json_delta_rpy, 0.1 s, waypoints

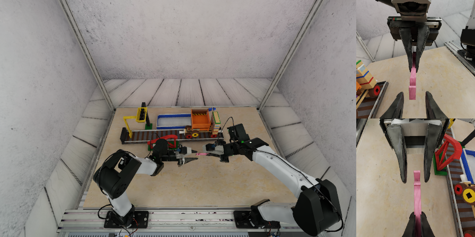R 253 -89 177, 16 74 -66, 96 3 26, 7. L 251 -27 167, 4 -100 -7, -97 -2 -25, 30. Camera -125 54 880, 66 1 -75, 0 -100 -1

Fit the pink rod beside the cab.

{"right": {"position": {"x": 0.1, "y": -0.3, "z": -0.6}, "rotation": {"roll": 0.0, "pitch": 0.1, "yaw": -0.4}, "grip": 0.00}, "left": {"position": {"x": 0.4, "y": -1.0, "z": 4.2}, "rotation": {"roll": -1.0, "pitch": -1.4, "yaw": -0.5}}}
